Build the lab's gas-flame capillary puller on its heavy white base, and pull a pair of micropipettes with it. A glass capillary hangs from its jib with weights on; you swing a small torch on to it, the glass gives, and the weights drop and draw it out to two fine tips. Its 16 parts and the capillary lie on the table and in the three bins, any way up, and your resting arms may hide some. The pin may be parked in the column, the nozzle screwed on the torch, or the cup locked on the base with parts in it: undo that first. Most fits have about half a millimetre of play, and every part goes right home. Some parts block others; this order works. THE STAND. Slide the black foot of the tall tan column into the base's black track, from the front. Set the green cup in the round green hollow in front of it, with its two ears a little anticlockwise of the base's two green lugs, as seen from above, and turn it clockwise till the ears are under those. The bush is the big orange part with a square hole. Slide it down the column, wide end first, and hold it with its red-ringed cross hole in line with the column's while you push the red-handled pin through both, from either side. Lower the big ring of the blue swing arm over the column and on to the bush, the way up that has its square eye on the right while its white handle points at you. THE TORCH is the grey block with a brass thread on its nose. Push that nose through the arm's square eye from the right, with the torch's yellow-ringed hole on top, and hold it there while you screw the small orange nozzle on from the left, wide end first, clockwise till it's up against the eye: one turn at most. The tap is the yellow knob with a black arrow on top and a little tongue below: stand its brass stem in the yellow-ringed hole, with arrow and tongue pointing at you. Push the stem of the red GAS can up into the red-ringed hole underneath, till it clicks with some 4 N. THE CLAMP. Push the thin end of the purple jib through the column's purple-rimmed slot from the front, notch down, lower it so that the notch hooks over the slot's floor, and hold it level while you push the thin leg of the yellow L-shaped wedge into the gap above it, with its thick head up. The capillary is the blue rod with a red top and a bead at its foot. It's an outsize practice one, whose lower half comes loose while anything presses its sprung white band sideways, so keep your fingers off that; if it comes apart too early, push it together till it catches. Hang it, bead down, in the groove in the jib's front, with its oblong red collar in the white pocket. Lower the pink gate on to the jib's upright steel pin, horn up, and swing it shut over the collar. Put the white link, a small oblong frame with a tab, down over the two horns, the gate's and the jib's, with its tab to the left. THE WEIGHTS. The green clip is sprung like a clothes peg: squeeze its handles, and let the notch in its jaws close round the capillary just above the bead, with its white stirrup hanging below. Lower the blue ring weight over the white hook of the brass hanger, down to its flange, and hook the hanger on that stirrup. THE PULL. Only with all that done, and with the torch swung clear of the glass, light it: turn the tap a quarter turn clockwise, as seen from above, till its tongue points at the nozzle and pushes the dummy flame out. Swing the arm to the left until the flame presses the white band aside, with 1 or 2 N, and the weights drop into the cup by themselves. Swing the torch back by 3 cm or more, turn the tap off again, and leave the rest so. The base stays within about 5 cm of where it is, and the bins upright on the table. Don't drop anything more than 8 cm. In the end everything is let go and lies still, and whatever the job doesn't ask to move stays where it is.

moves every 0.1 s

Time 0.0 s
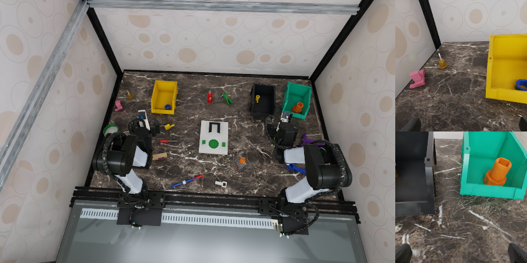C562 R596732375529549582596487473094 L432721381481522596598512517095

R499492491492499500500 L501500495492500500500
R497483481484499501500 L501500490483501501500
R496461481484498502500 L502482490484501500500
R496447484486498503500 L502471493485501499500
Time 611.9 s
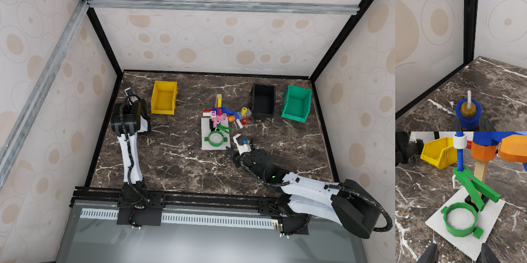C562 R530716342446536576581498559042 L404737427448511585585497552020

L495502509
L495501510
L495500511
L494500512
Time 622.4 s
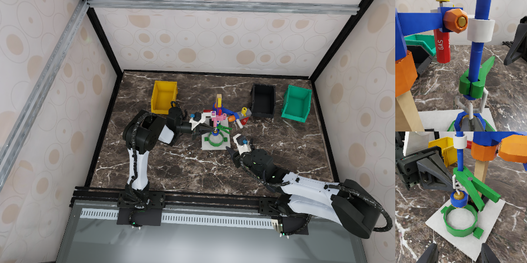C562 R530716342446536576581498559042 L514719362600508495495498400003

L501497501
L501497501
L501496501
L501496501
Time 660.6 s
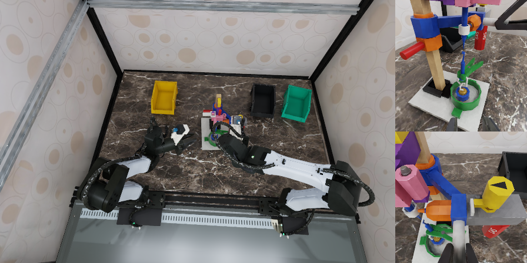C562 R530700352497550587600502503012 L492712349589523539540499408026

R506498507501479498490
R505499507502479498490
R504499507502479498490
R504499507502479498490
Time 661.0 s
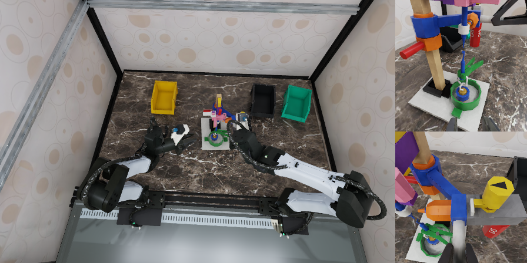C562 R534700355483550585598502518012 L492712349589523539540499408026

R504499507502479498490
R503500506503479499490
R503500506503478499490
R502500506503478499490
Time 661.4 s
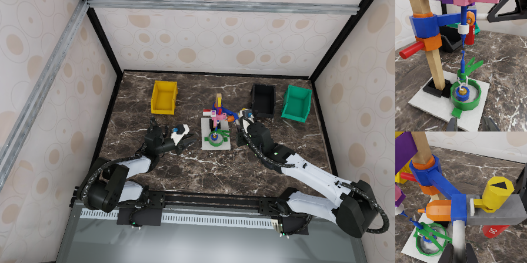C562 R538700358470551581594502533012 L492712349589523539540499408026

R501500506503478499490
R500500506504478499490
R500501505504483499490
R499501504503487499490
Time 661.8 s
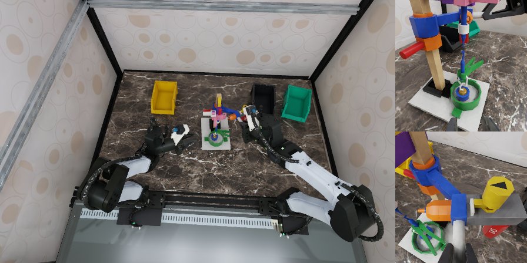C562 R541700361459551576589502546012 L492712349589523539540499408026

R500501503503491499490
R502501504503493500490
R503501504503495500490
R503501504502495499490
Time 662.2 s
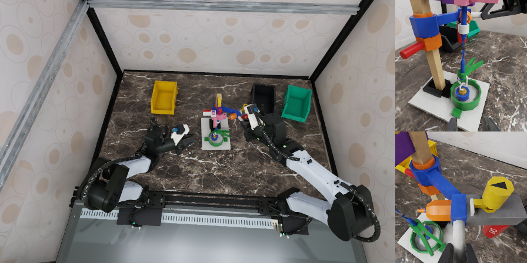C562 R542700362455551574586502551012 L492712349589523539540499408026

R502501503502496499490
R501501503502497499490
R500501502
hold
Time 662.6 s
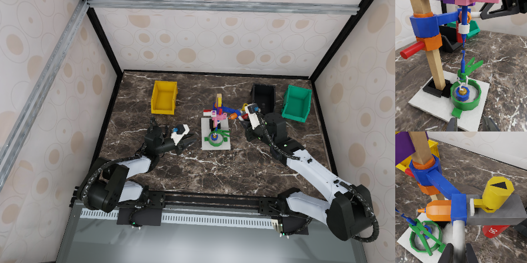C562 R543700363454550573585502552012 L492712349589523539540499408026

hold
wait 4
R500498501501500500529
R500496500501500501529
R501497499500500500522
